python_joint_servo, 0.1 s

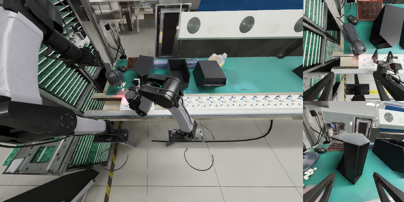R joints 62 124 47 70 71 3, 329 56 89, 98 -17 -5, -16 -98 6, 91. L joints 12 76 98 -84 7 10, 274 270 300, 47 -1 -88, 0 -100 1, 92. Camera -99 -27 565, 52 1 -85, 0 -100 -2
right.servo_j([1.086, 2.163, 0.827, 1.220, 1.242, 0.053])
right.gripper.move(0.091)
left.servo_j([0.215, 1.322, 1.709, -1.466, 0.126, 0.177])
left.gripper.move(0.092)

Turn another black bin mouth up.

right.servo_j([1.069, 2.214, 0.888, 1.342, 1.301, -0.020])
right.gripper.move(0.092)
